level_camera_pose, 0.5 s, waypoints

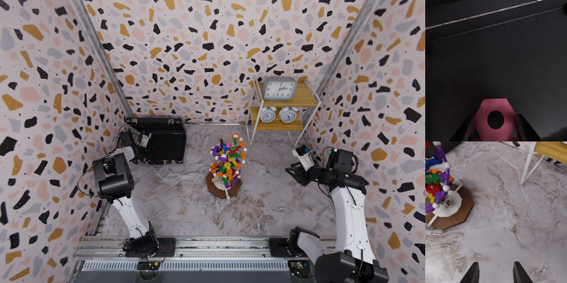R 346 641 387, -45 64 62, 81 0 58, 31. L -350 824 612, 18 74 65, 96 1 -29, 43. Camera 879, 2 77 64, 100 -2 0
R587660347455564562581500558031 L412706403518574565596501471043

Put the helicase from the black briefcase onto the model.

R587660347455564562581500558032 L411701398518573566596502471000
